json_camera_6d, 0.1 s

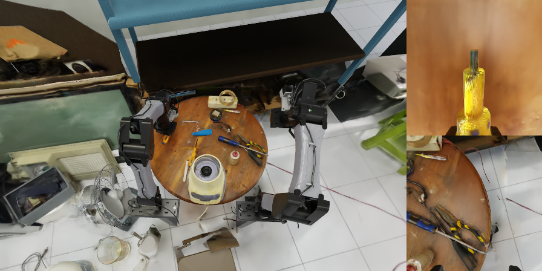R 289 -62 805, -1 -4 100, 100 3 1, 51. L -176 -6 1048, 5 49 87, 93 30 -22, 24. Camera 958, -1 -46 -89
{"right": {"position": [0.289, -0.062, 0.805], "rotation": [0.028, -0.999, -0.039, 1.000, 0.028, 0.009], "gripper": 0.051}, "left": {"position": [-0.176, -0.006, 1.048], "rotation": [0.369, -0.819, 0.440, 0.928, 0.300, -0.220], "gripper": 0.024}}

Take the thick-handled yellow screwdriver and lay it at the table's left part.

{"right": {"position": [0.295, -0.054, 0.795], "rotation": [0.032, -0.999, -0.028, 0.999, 0.032, -0.021], "gripper": 0.052}, "left": {"position": [-0.187, 0.002, 1.059], "rotation": [0.368, -0.822, 0.435, 0.930, 0.325, -0.173], "gripper": 0.005}}
